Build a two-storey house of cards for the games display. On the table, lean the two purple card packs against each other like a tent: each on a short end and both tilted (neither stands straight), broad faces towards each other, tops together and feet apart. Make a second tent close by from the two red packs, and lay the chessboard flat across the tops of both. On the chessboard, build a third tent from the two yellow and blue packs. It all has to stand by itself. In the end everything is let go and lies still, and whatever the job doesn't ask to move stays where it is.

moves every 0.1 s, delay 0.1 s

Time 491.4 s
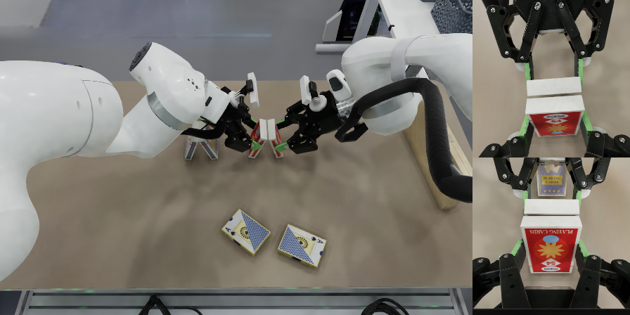C558 R524684384420560498497499600060e602570295 L513684384567574501502500400060e427578290

R499505500 L500504501
R500505500 L500503500
R500502500
hold
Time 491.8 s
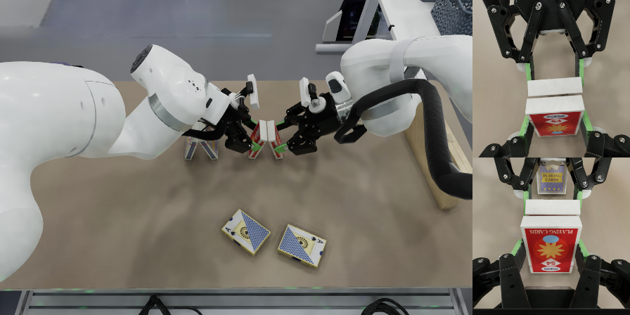C558 R524685384420560498497499600060e603571295 L513685384567574501502500400060e428579291

hold
hold
R500501500500500500528 L500500500499500500528
R500501500500500500528 L500500500499500500528
R500501500500500500528 L500500500500500500528
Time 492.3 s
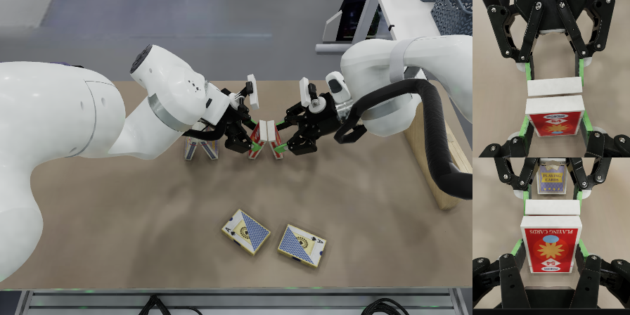C558 R524685384420560498497499600063e603571295 L513686384567574501502499400061e428579291

R500501500500500500521 L500500500500500501527
R515489500500501499512 L489488500500500501518
R530478500499501499500 L477476499500500500510
R538474496496504496500 L469472498
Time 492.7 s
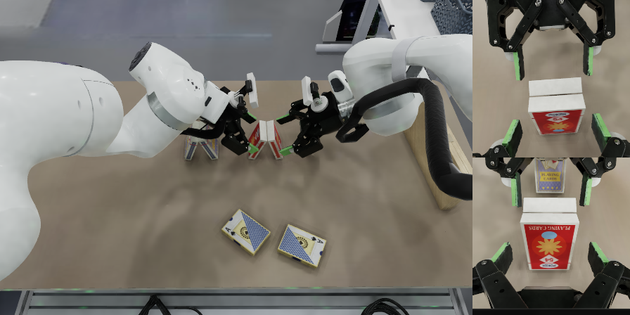C558 R527683385421561499498499600088e603570294 L511683385567575501502500400088e427578290

R535481493493506494500 L470479497
R525489493494506493500 L479488499
R527488493494506493500 L480489499
R533487493493507492500 L475489499
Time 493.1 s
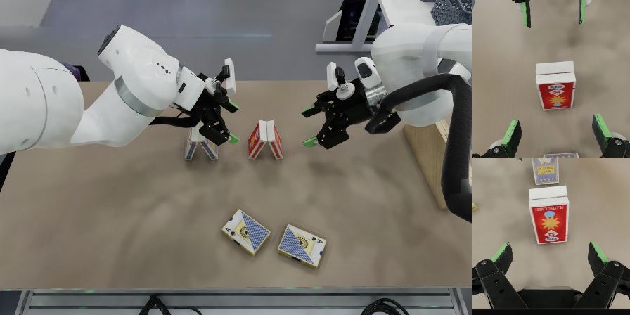C558 R540675383425567501507506600088e602564283 L500674385567574501502500400088e420572286

R533487492493507492500 L474490499
R531487493493507493500 L474491500500501499500
R532489493493508492500 L475493500500501498500
R530491493494507493500 L477495500499500497500
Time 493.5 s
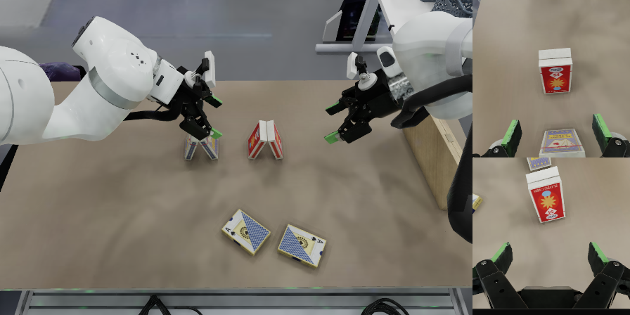C558 R554670382433574503519514597088e600561275 L490670385568574501501500400088e415569283

R529490492493508492500 L477494499499501495500
R532491492492509491500 L476494499500502494500
R528492494493507492500 L479495500500501495500
R527491494493507493500 L479495500500501494500
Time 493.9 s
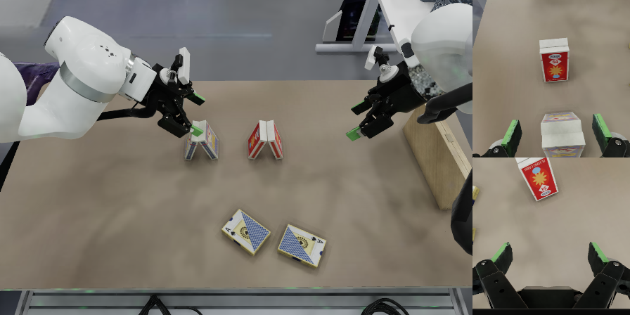C558 R566666380442581503533520592088e599559269 L480668386572569500500499400088e411568283

R531492494492509491500 L479495500500501493500
R526493495494507493500 L480497501500501494500
R525493493493507493500 L479496501500501494500
R530494494491510491500 L481495500500501493500
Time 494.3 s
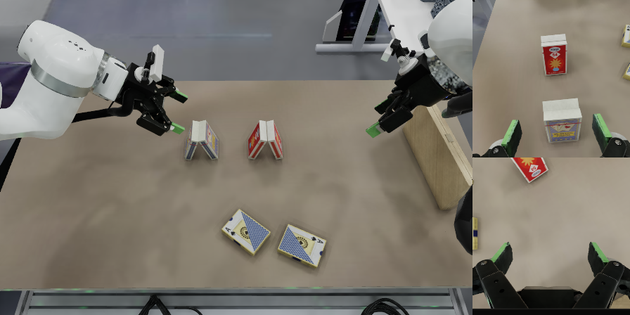C558 R576662378451587502545524586088e598558265 L471666386578563499499499400088e407568283

R525494495494506492500 L483497500500501495500
R521493495494506493500 L482498501500501495500
R526496494491510491500 L484498501500502494500
R535494494490512488500 L475498502500502492500
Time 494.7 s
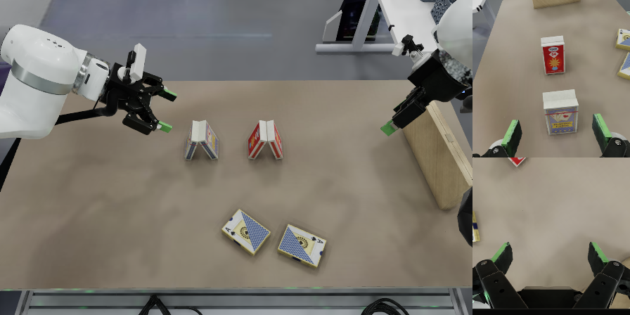C558 R587660376461592498558526577088e599558265 L464665386582557498497500400088e405568284

R532493494490512489500 L473498503500501493500
R529497494490511489500 L480498502500500497500
R528497495490511489500 L482499501
R527497497490512489500 L481499501
